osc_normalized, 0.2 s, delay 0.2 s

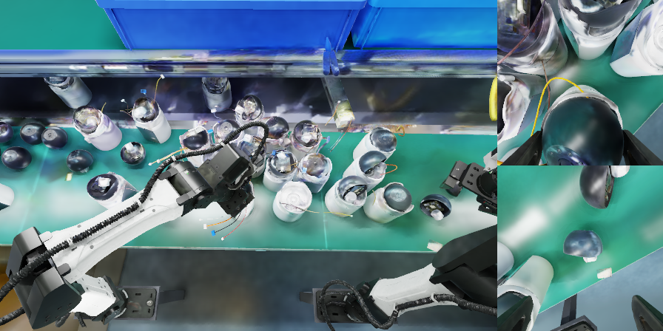R 254 -555 159, 5 -4 -100, -58 -81 0, 93. L 269 0 135, 27 -30 -91, -75 -66 0, 72. Camera 43 -33 825, 39 1 -92, 1 -100 0

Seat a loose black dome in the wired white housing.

[0.000, 0.000, 0.000, 0.000, 0.000, 0.000, -1.00, 0.000, 0.000, 0.027, 0.000, 0.000, 0.000, -0.91]
